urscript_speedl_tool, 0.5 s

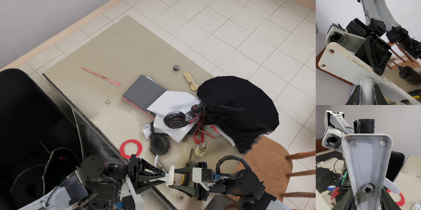R 54 618 75, -99 -1 10, 10 0 99, 38. L 20 616 78, 100 -1 -7, -4 79 -61, 20. Camera 847, 2 90 44, 100 -2 0

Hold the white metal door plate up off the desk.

speedl(in_tool([-0.005, -0.001, 0.000, -0.02, 0.01, 0.00]), a=5) # right
rq_move(83) # right
speedl(in_tool([-0.006, 0.002, 0.000, 0.00, 0.00, 0.00]), a=5) # left
rq_move(255) # left
